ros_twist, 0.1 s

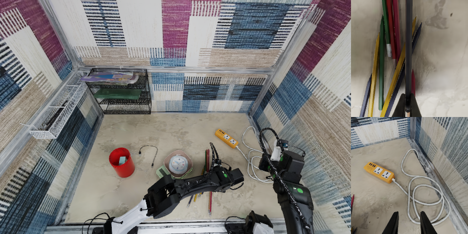R 257 -394 236, 79 -29 -55, -34 -94 0, 29. L 210 -164 41, 34 -5 -94, -25 -97 -4, 5. Camera -70 57 872, 67 -4 -74, -3 -100 2

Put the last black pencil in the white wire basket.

right_twist: {linear: {x: 0.000, y: 0.000, z: 0.000}, angular: {x: 0.00, y: 0.00, z: 0.00}}
right_gripper: {position: 0.029}
left_twist: {linear: {x: -0.040, y: 0.142, z: 0.108}, angular: {x: 0.02, y: -0.12, z: -0.02}}
left_gripper: {position: 0.000}
